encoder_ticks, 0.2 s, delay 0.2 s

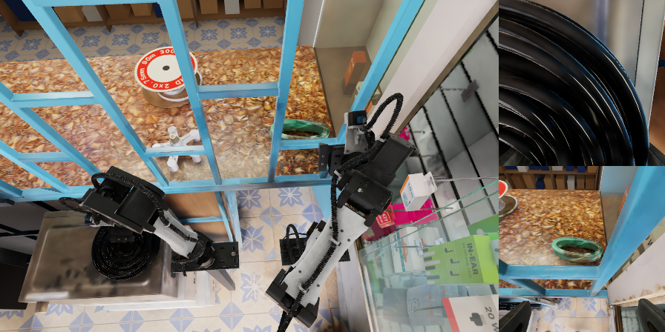R joints -41 40 66 -67 -34 -26, 191 -210 338, 84 1 -54, 2 -100 1, 94. L joints 62 104 42 -15 -4 -27, 132 449 -22, 4 24 -97, 100 0 4, 89. Camera -163 27 933, 46 -1 -89, -6 -100 -2
1578,2498,2800,1285,1656,1749,94,2756,3231,2526,1881,2000,1735,89

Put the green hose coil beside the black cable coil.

1578,2498,2800,1285,1656,1749,94,2759,3080,2617,1584,1970,1731,89
